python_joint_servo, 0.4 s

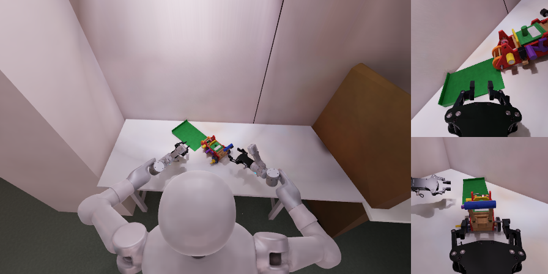R joints 24 55 -35 -99 56 11 17, 542 -162 148, 71 67 -21, 68 -73 -4, 69. L joints -60 49 85 -83 -39 -3 4, 627 134 102, 81 -54 -23, -57 -63 -53, 25. Camera -122 -31 1109, 63 4 -78, 4 -100 -1
right.servo_j([0.421, 0.967, -0.617, -1.731, 0.972, 0.199, 0.297])
right.gripper.move(0.069)
left.servo_j([-1.051, 0.851, 1.476, -1.451, -0.686, -0.051, 0.078])
left.gripper.move(0.025)

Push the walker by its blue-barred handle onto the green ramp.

right.servo_j([0.438, 0.945, -0.622, -1.721, 0.931, 0.199, 0.311])
left.servo_j([-1.062, 0.805, 1.479, -1.261, -0.656, -0.154, 0.013])
